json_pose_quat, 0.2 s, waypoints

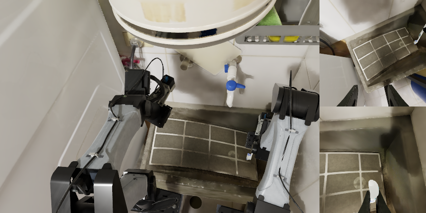R 383 -173 65, 62 5 -78, 3 -100 -5, 10. L 259 168 352, 52 -11 -85, -32 -95 -8, 46. Camera -108 -26 969, 51 27 -82, 28 -95 -14
{"right": {"position": [0.383, -0.173, 0.065], "rotation": [0.026, -0.944, -0.005, -0.328], "gripper": 0.010}, "left": {"position": [0.259, 0.168, 0.352], "rotation": [0.008, 0.946, -0.165, 0.278], "gripper": 0.046}}

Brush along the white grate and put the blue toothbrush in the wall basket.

{"right": {"position": [0.368, -0.176, 0.096], "rotation": [0.030, -0.944, -0.011, -0.327], "gripper": 0.000}, "left": {"position": [0.251, 0.163, 0.321], "rotation": [-0.016, 0.944, -0.221, 0.243], "gripper": 0.047}}
